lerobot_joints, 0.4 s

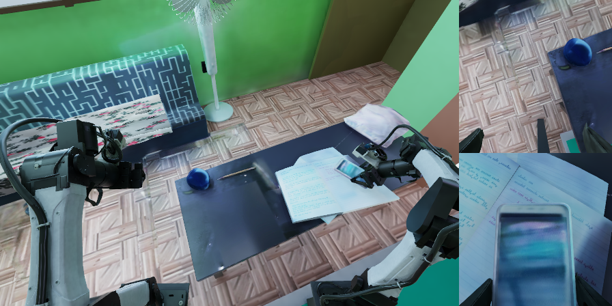R joints -29 112 88 -57 -32 -71, 393 -426 104, 39 40 -83, 71 -70 -1, 75. L joints 12 76 98 -84 6 11, 274 352 304, 48 1 -88, 1 -100 -1, 92. Camera -40 50 802, 62 2 -79, -1 -100 -3
{"right_j1.pos": -29.5, "right_j2.pos": 111.6, "right_j3.pos": 88.0, "right_j4.pos": -57.5, "right_j5.pos": -32.5, "right_j6.pos": -71.4, "right_grip.pos": 81, "left_j1.pos": 12.3, "left_j2.pos": 76.5, "left_j3.pos": 98.2, "left_j4.pos": -83.8, "left_j5.pos": 5.5, "left_j6.pos": 10.6, "left_grip.pos": 100}

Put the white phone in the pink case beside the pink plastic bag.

{"right_j1.pos": -29.5, "right_j2.pos": 111.4, "right_j3.pos": 88.0, "right_j4.pos": -57.5, "right_j5.pos": -33.2, "right_j6.pos": -71.8, "right_grip.pos": 75, "left_j1.pos": 12.3, "left_j2.pos": 76.5, "left_j3.pos": 98.2, "left_j4.pos": -83.8, "left_j5.pos": 5.5, "left_j6.pos": 10.6, "left_grip.pos": 100}
